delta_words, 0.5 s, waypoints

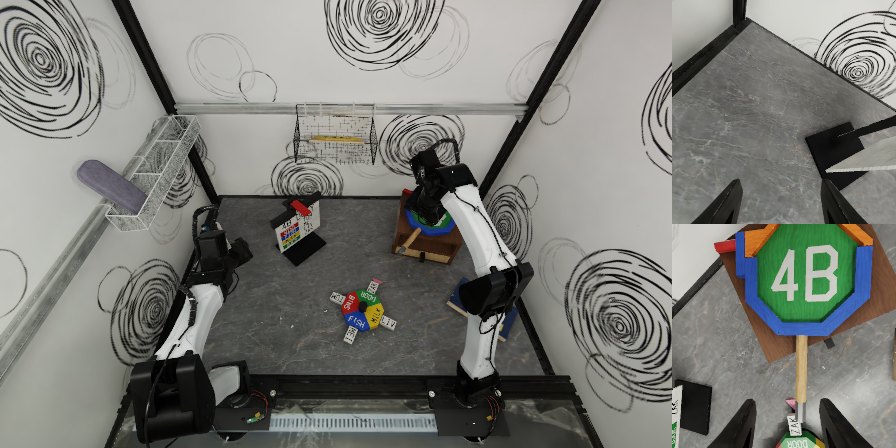R 259 629 564, 10 91 41, 77 19 -60, 45. L -298 717 495, -8 59 80, 88 -35 34, 59. Camera 894, 1 77 64, 100 -1 0

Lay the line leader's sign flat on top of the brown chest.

done
